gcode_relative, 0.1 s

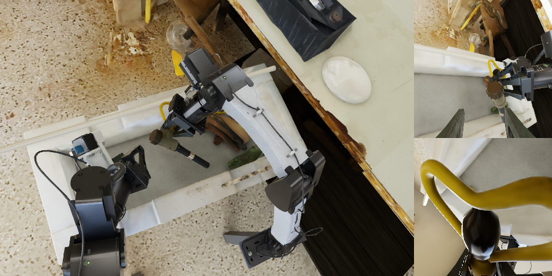R 388 -18 380, -5 62 -78, -65 -61 -45, 27. L 338 91 469, 68 -49 -54, -9 -79 60, 48. Camera 176 101 1095, 21 -27 -94, -38 -91 18

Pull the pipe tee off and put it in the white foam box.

T1 G91 G1 X0.6 Y-1.0 Z1.0 A1.1 B2.1 C-2.0 S0.0
T2 G91 G1 X-2.3 Y-7.2 Z-0.1 A-1.8 B0.1 C-0.6 S47.6
